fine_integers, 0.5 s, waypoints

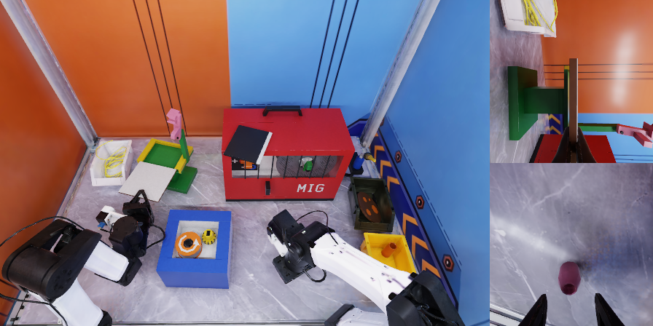R 170 -189 58, 10 6 -99, 50 -87 0, 48. L 374 252 142, 99 14 -3, 4 -2 100, 6. Camera -127 -58 873, 65 -1 -76, -1 -100 0
16953,-18857,5788,-30004,-7986,-1807,4788,37396,25238,14179,11793,13283,13086,586

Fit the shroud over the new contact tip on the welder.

17107,-18477,2956,-29922,-8100,-2147,4804,37396,25238,14179,11793,13283,13086,0
